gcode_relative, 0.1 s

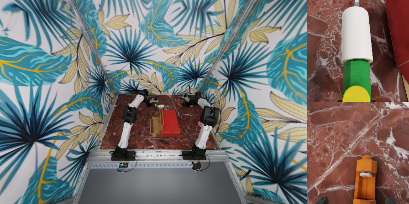R 523 -310 86, 45 56 -70, 78 -63 0, 57. L 476 36 96, -2 -71 -70, -100 2 2, 26. Camera -105 62 890, 63 -2 -78, -1 -100 2

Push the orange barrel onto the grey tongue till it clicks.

T1 G91 G1 X-0.4 Y-2.7 Z-1.3 A0.2 B0.1 C-0.5 S57.8
T2 G91 G1 X0.0 Y0.0 Z0.0 A0.0 B0.0 C0.0 S0.0
